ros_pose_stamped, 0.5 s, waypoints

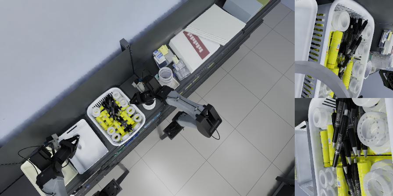R 276 -174 156, 43 70 -58, -12 -59 -80, 30. L 314 173 204, 34 -73 -59, 20 -56 80, 9. Camera 23 -47 1083, 22 -21 -95, -68 -73 0
right_pose: {position: {x: 0.2759, y: -0.1736, z: 0.1557}, orientation: {x: -0.875, y: 0.152, z: -0.169, w: 0.428}}
right_gripper: {position: 0.0297}
left_pose: {position: {x: 0.3145, y: 0.1729, z: 0.2041}, orientation: {x: 0.876, y: 0.170, z: 0.110, w: 0.437}}
left_gripper: {position: 0.0089}

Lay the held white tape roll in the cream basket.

right_pose: {position: {x: 0.2250, y: -0.2695, z: 0.1604}, orientation: {x: -0.959, y: 0.010, z: -0.245, w: 0.145}}
left_pose: {position: {x: 0.2852, y: 0.3125, z: 0.1616}, orientation: {x: 0.969, y: 0.061, z: 0.186, w: 0.151}}
left_gripper: {position: 0.0000}
